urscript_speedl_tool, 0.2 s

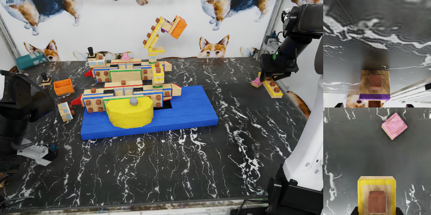R 363 399 596, -1 93 37, 100 0 1, 31. L -398 455 276, -49 85 -21, 37 -1 -93, 57. Camera 505, 0 67 74, 100 0 0

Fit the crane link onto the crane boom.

speedl(in_tool([0.000, 0.000, 0.000, 0.00, 0.00, 0.00]), a=5) # right
rq_move(255) # right
speedl(in_tool([0.000, 0.002, 0.043, -0.01, -0.01, 0.00]), a=5) # left
rq_move(96) # left
